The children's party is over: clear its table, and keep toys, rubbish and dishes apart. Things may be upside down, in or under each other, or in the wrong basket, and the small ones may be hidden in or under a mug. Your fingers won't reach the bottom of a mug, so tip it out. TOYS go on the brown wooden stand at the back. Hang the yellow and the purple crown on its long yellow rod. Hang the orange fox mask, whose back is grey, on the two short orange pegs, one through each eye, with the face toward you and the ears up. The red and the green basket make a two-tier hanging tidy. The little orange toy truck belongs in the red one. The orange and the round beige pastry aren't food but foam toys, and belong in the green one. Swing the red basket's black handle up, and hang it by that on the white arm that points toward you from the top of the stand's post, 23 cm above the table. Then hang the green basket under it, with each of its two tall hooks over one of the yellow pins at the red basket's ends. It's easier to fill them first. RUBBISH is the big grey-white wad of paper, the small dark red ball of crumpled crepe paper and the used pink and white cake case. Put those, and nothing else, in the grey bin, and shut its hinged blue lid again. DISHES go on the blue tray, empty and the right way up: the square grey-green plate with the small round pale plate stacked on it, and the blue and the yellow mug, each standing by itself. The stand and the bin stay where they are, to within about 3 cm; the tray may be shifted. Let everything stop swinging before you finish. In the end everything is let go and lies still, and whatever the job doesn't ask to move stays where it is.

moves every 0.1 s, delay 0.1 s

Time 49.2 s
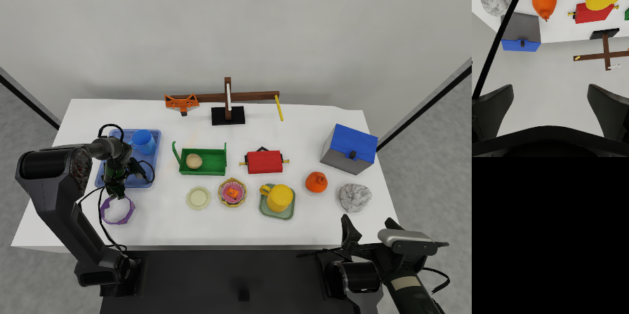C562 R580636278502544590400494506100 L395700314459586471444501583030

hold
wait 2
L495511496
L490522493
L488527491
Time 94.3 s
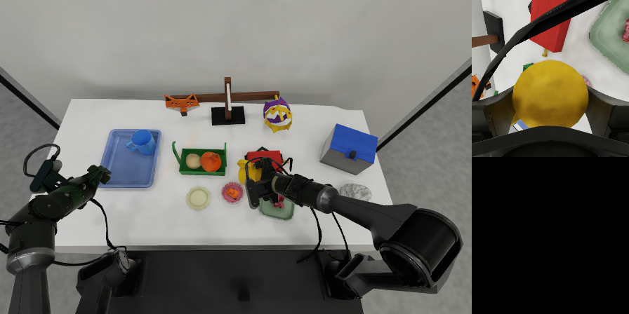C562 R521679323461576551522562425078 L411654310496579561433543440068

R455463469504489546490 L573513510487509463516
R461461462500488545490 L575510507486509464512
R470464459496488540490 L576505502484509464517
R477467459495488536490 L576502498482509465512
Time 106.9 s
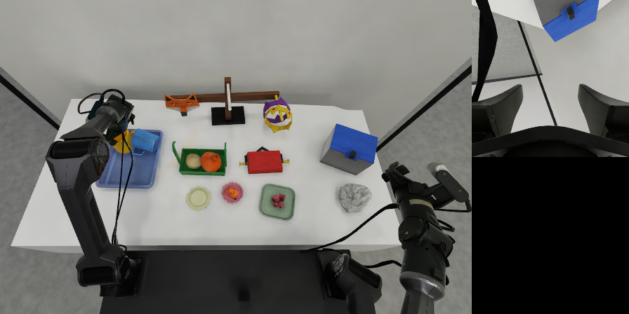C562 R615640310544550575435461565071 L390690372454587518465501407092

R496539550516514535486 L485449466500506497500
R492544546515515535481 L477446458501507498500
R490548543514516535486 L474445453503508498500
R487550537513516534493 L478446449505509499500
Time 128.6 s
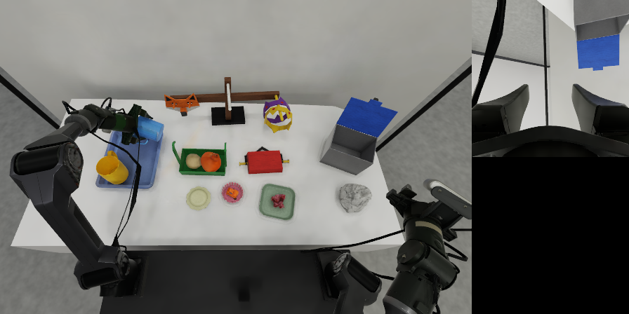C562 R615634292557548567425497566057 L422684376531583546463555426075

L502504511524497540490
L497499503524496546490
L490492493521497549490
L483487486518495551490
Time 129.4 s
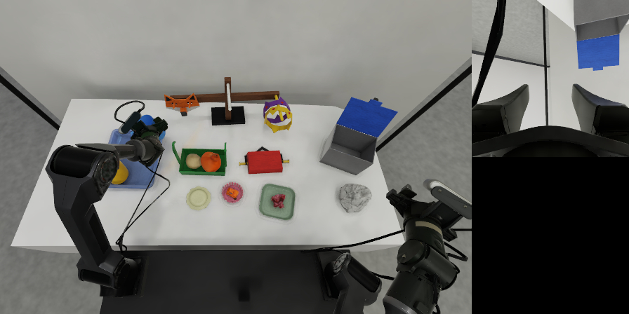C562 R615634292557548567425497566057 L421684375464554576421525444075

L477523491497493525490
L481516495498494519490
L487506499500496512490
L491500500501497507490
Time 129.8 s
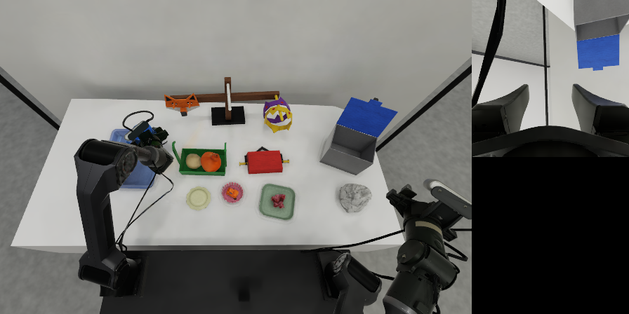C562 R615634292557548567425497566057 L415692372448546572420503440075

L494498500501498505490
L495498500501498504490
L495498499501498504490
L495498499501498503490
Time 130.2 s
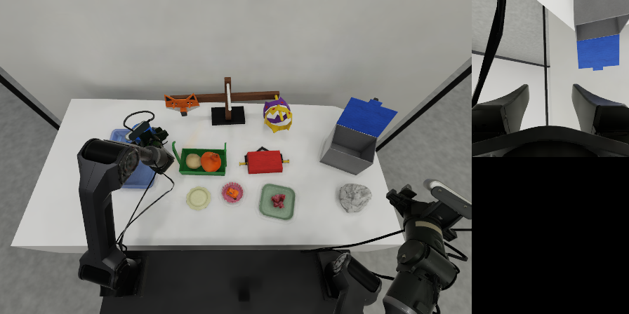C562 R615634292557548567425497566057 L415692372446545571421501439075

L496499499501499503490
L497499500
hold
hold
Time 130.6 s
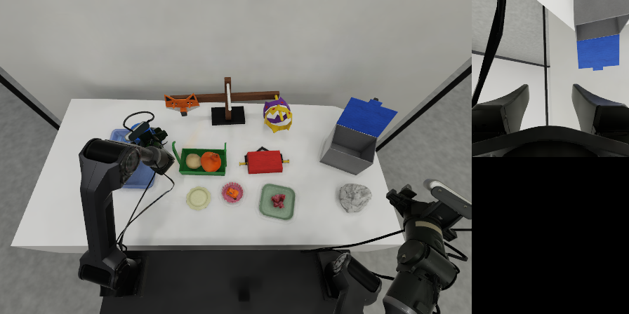C562 R615634292557548567425497566057 L414692372444543571422500438075

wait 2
L498509502
L496518504
L496523503
L497523501
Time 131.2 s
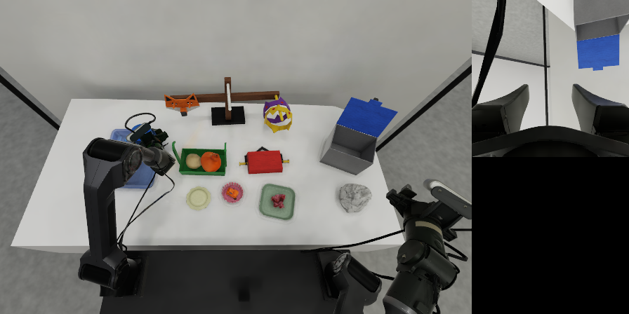C562 R615634292557548567425497566057 L413695373444543571421498439075

L497517501
L498512501
L498506501
L499502501
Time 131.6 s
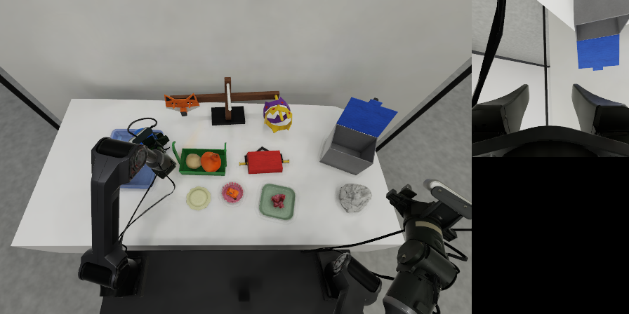C562 R615634292557548567425497566057 L413701373444543571421498439075

L499502500500499499514
L499502500500499499514
L499502499500500499512
L499503499
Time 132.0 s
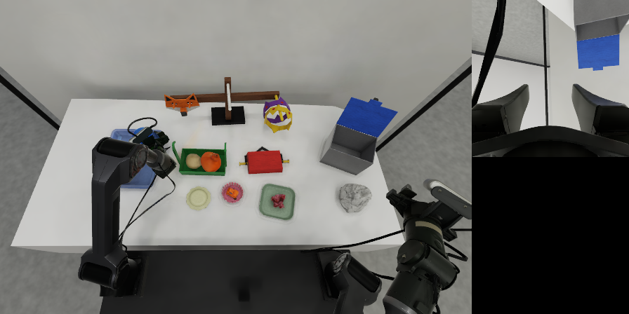C562 R615634292557548567425497566057 L413701373444542571421499439087

L499503498
L499502498
L500502499
L500502499
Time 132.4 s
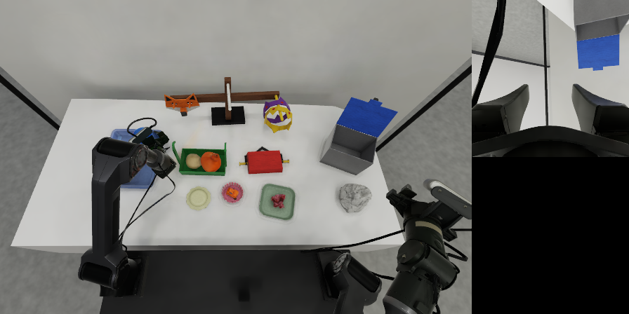C562 R615634292557548567425497566057 L413701373444542571421500438088

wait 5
L505498492
L510494486
L517485482500501499500
L521474482502501498500
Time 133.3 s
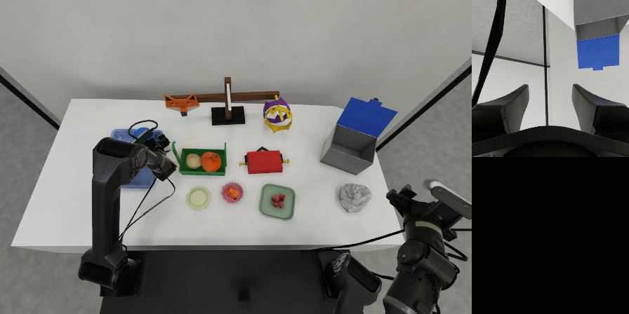C562 R615634292557548567425497566057 L414702370445544571420498440088

L519462487502503496500
L517454493502505493500
L517448501502509491500
L519446506501513490500
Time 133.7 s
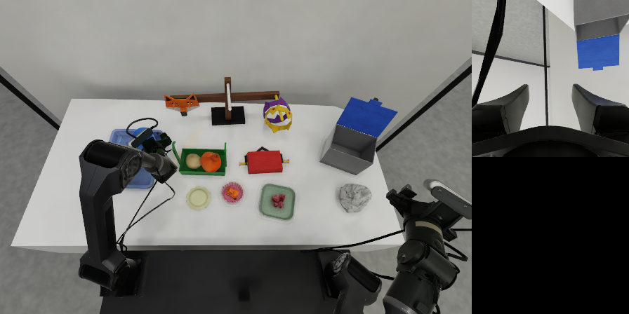C562 R615634292557548567425497566057 L420690366450545574418504442088

L522442510500518490505
L524439513499523491505
L519449513495527496500
L515459512492529500500
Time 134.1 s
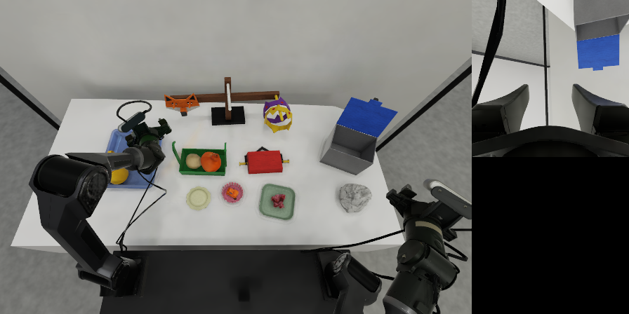C562 R615634292557548567425497566057 L426672369471550581410515459092

L503470508487534508500
L493476504483540515500
L482478496484545521505
L475477489486548524500
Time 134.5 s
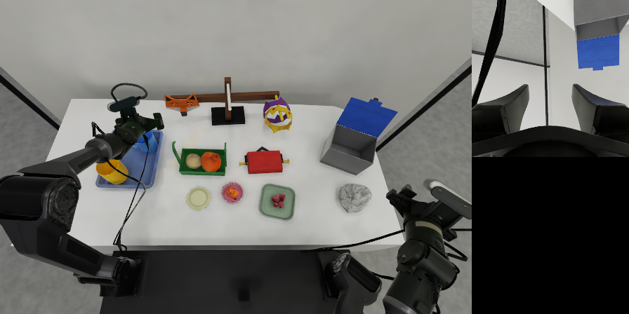C562 R615634292557548567425497566057 L425664371498563578400504493093

L470480478488547524500
L466483469487544522500
L463492457485539519500
L462499449482536517500
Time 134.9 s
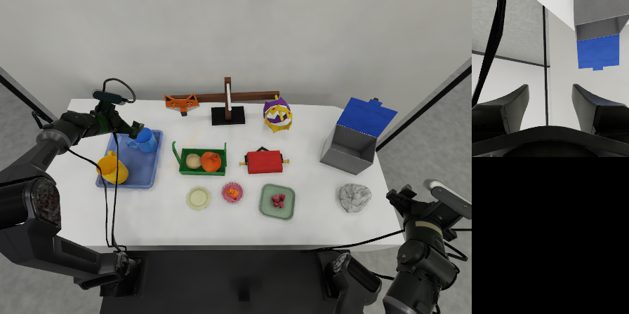C562 R615634292557548567425497566057 L413660364517577562411485543096

L463511448481529513500
L464519450481525510500
L465536457481519507500
L466549463482515504500
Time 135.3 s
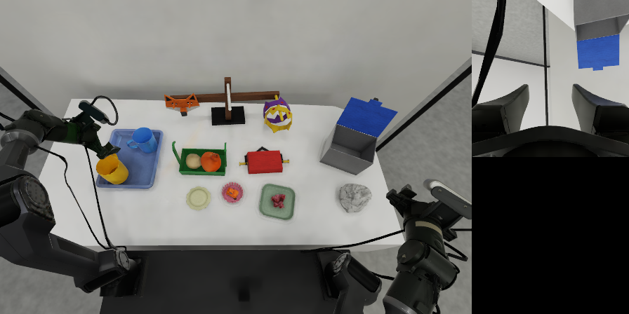C562 R615634292557548567425497566057 L399665347521590538431486571096

L470551472485511503500
L475549479488508502500
L482538486491506501500
L486529491494505501500
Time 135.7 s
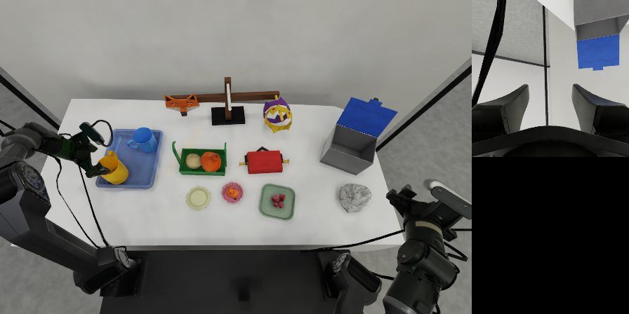C562 R615634292557548567425497566057 L389682336521596518439499579096

L491515497498503501500
L495505502
L497499504
L498498504
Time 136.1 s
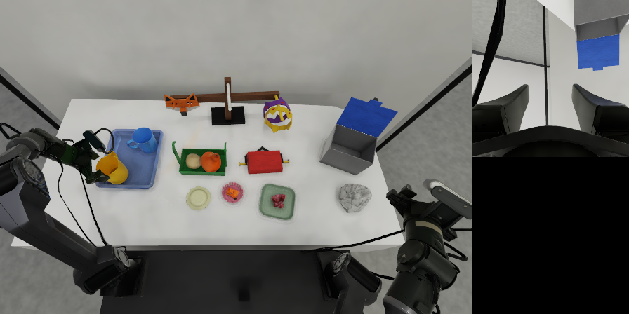C562 R615634292557548567425497566057 L387688334521597513441502581096

L499498504
L499498504
L499498503
L500498503
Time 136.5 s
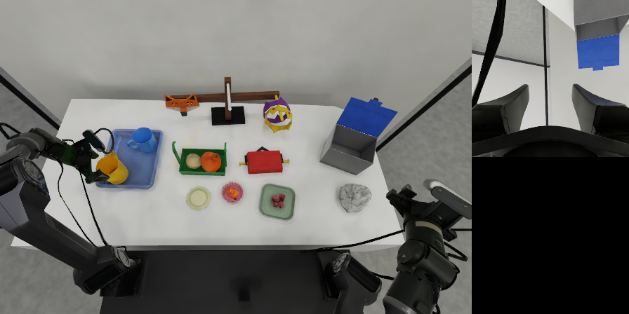C562 R615634292557548567425497566057 L387688334521597514442501581096

L500498502
L500499502
hold
hold
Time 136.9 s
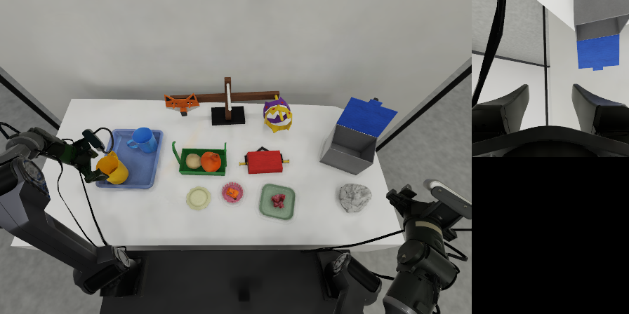C562 R615634292557548567425497566057 L386688335521597514442500581096

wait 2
L504512502
L507524504500498499500
L509534505
L511540505
L511535503
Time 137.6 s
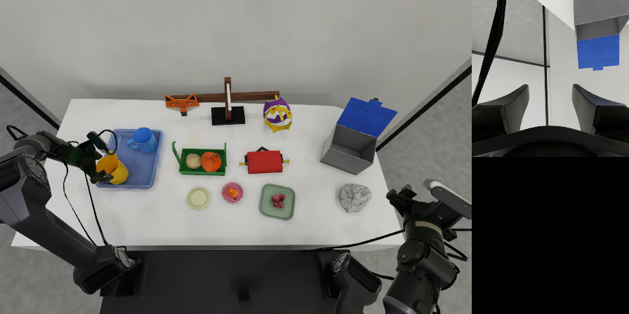C562 R615634292557548567425497566057 L388695336521597515440501580096

L509528502
L506516500499500500460
L505508499499500500460
L504504497499500500460
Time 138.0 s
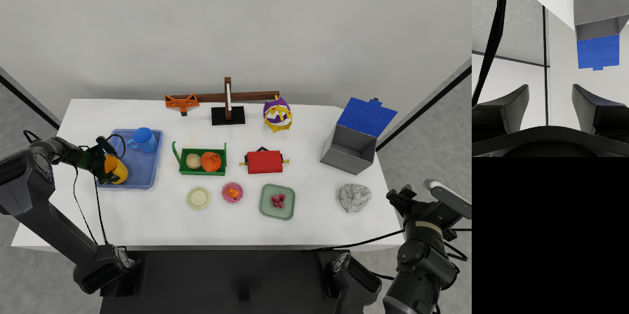C562 R615634292557548567425497566057 L389703338521597515440500580078

L504503497499501500460
L505503497499501500460
L505503497499501500460
L505493497
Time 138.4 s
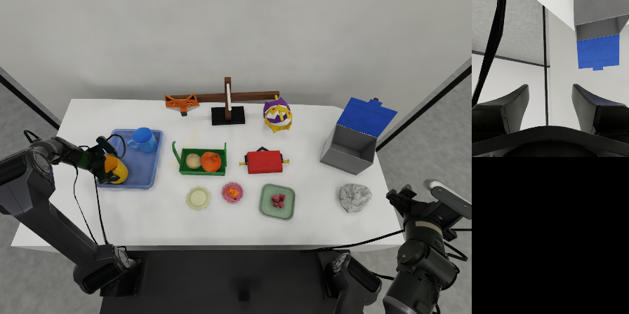C562 R615634292557548567425497566057 L389703338521597515440500580078

L504482497
L502474497
L500467498
L499474499
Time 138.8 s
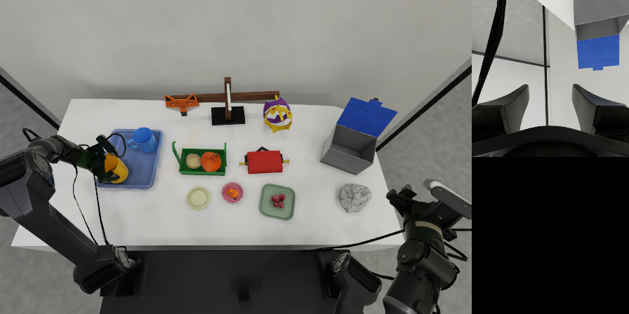C562 R615634292557548567425497566057 L391699337521597515441501580078

L498483501
L498489502
L497491502
L497491502
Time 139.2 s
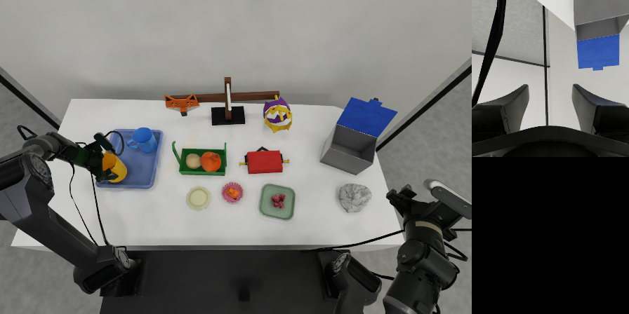C562 R615634292557548567425497566057 L391696337521597514440502580078

L497493502
L498496502
L499498501
hold
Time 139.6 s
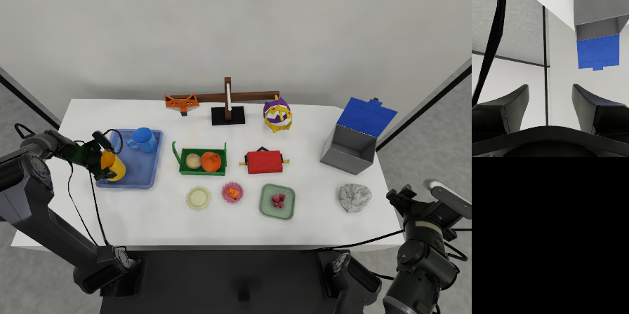C562 R615634292557548567425497566057 L390694337521597514441501581078

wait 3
L499495505499489500490
L499489511499479501490
L499480521500462501490
L499473528501450500490
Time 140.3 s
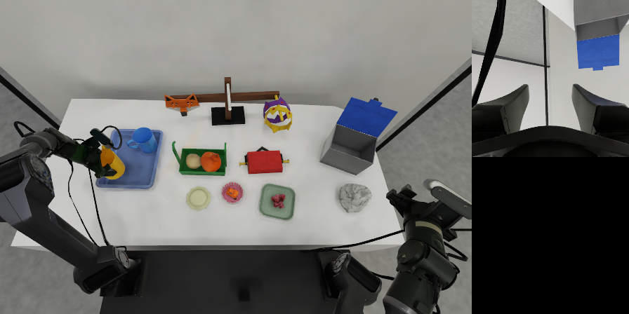C562 R615634292557548567425497566057 L390692339518597515430502571078

L498470533503441500490
L496469536504438500490
L496470536505437499490
L495471536505437498490
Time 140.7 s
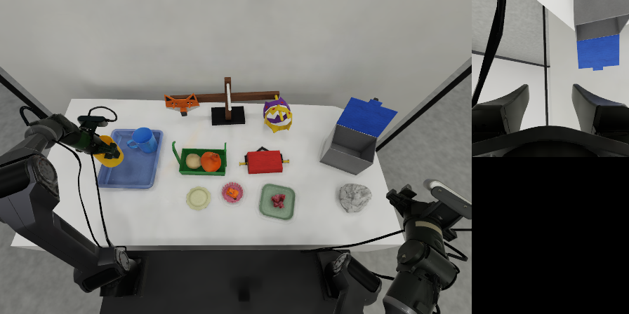C562 R615634292557548567425497566057 L391682348504598522401501515078

L496475536504437498490
L497479534502438497490
L498491531500438497490
L498500528499437497490
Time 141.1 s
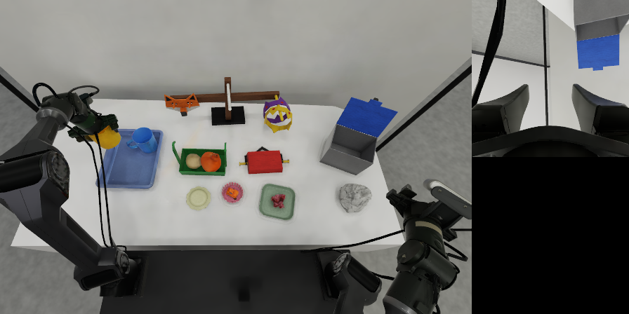C562 R615634292557548567425497566057 L389673361488597523416502446078

L498514525499442498490
L498524524500446498490
L499536518500459499490
L499544513499470500490
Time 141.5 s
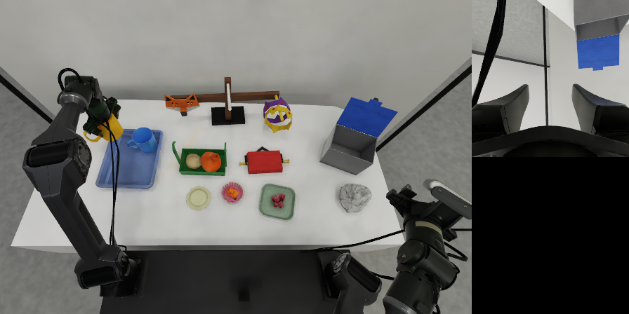C562 R615634292557548567425497566057 L389677370478597510466502406078

L499539508499481501490
L499531506499487501490
L499517504500493501490
L499508504500497501490
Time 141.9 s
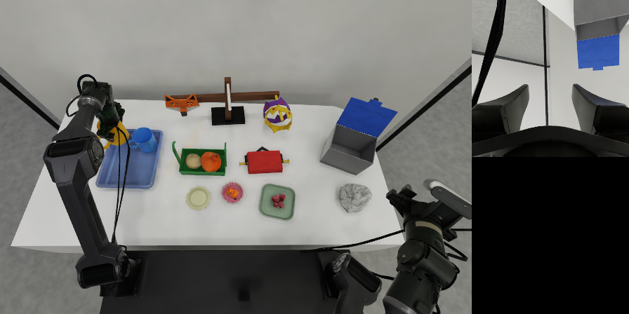C562 R615634292557548567425497566057 L389689372476597503489501401078

L500503503
L500502502
L500503501
L500504501
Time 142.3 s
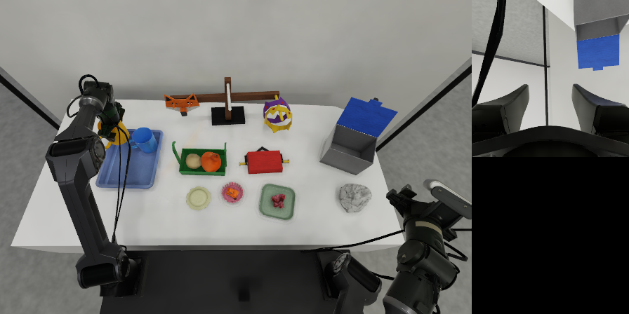C562 R615634292557548567425497566057 L389689373476597503491501400078

L500503501
hold
hold
hold
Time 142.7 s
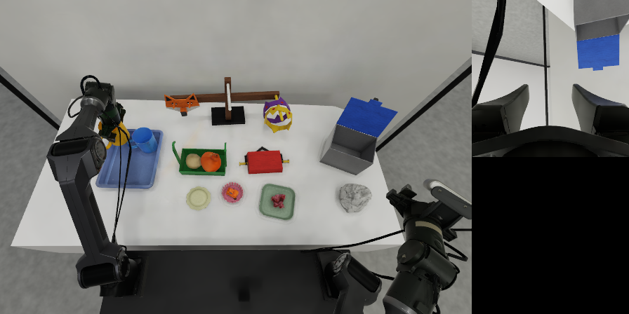C562 R615634292557548567425497566057 L389690373475597503490500400078

hold
L500512500
L500523500
L500531500
L500534500
L500527500
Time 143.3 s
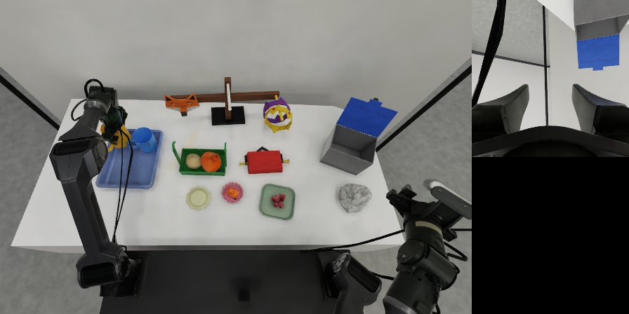C562 R615634292557548567425497566057 L389696373475597502491500400078

L500520500
L500512500
L500507500
L500504499500500500516
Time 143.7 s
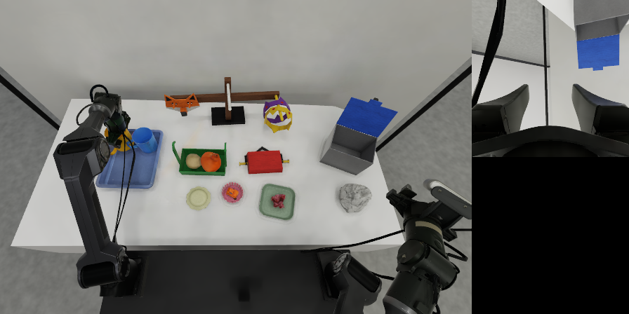C562 R615634292557548567425497566057 L389701373475597502490500400078

L500503499500500500516
L500503499500501500513
L500503499
L500503499
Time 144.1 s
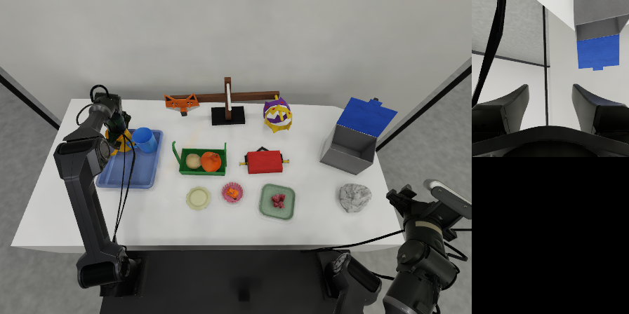C562 R615634292557548567425497566057 L389702373475597502490500400092

L500502499
hold
hold
hold
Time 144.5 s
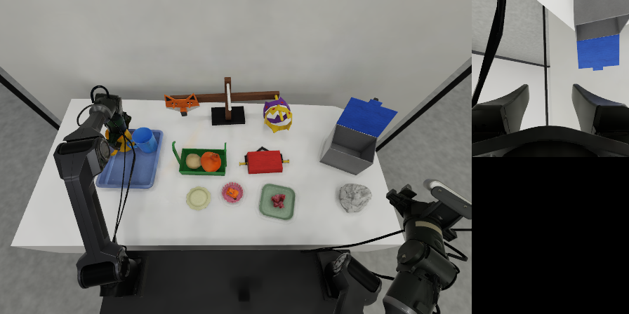C562 R615634292557548567425497566057 L389702373475597502490500400092

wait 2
R505507509497497498500 L502492499
R510513519493494496500 L504484499
R509525535489487493500 L506476498
R506534547485481490500 L509470498
R495542552484476488506 L508464496
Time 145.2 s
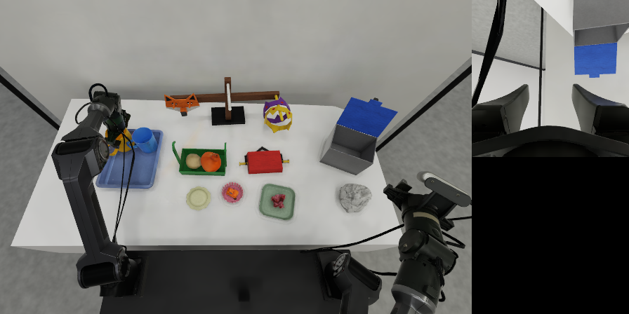C562 R618640299553552568420504559057 L389698373474597504490501401092

R486546553485472488505 L507461494500501499500
R475550548487470488505 L497452489503504499500
R468551543488469489500 L489444485505507499500
R461553534489469490500 L481440475507509500500
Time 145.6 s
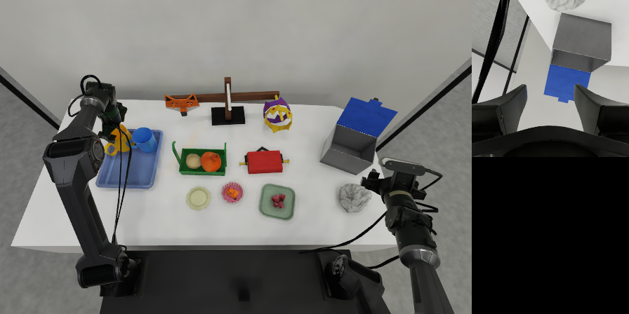C562 R611659317535561572406524525064 L390683371475596507485504401092

R457554528490468490500 L474438468508510501500
R450554519492468492505 L474439462510512503500
R446553512493468494505 L476440459511513505500
R441549503494468497500 L480444455511513507500
